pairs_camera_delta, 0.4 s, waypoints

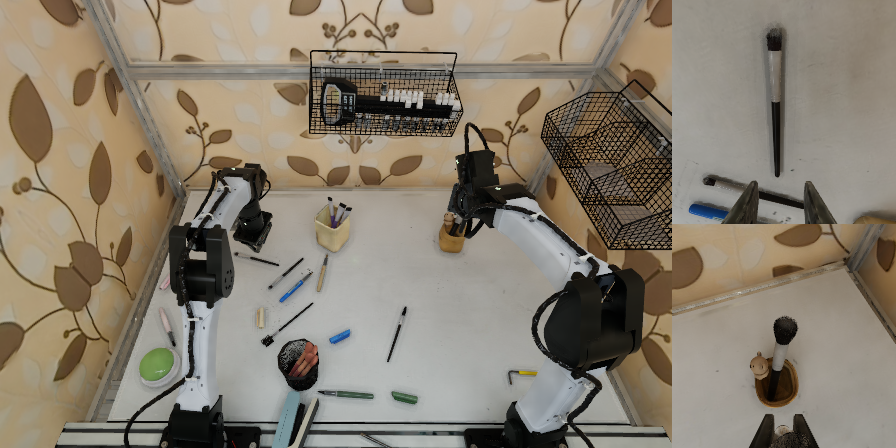R 327 -54 878, 28 -7 96, 93 25 -26, 13. L -211 58 994, 1 64 77, 30 -73 61, 30. Camera 857, -1 -66 -75

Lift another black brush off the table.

R: position x=+18 y=-24 z=+50 rotation rx=-0.4 ry=-0.7 rz=+0.0 grip=-13 | L: position x=+5 y=+37 z=+41 rotation rx=+0.3 ry=+0.0 rz=-0.7 grip=+1
